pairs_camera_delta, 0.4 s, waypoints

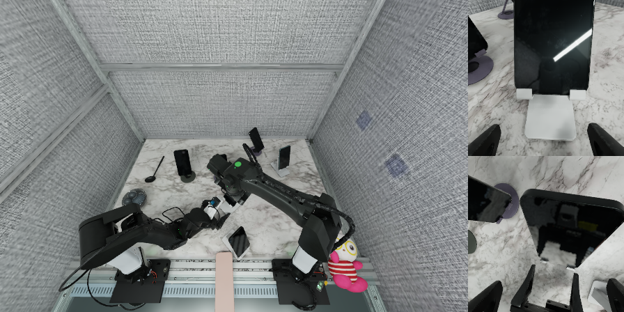R -8 146 690, -4 37 93, 77 60 -21, 98. L -60 244 755, 63 -23 74, 71 56 -43, 84. Camera 791, 0 -63 -77

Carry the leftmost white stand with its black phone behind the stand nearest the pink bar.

R: position x=+2 y=-2 z=-9 rotation rx=+1.0 ry=-0.3 rz=+0.3 grip=+1 | L: position x=+8 y=-5 z=-15 rotation rx=+1.5 ry=+4.4 rz=-0.1 grip=+1
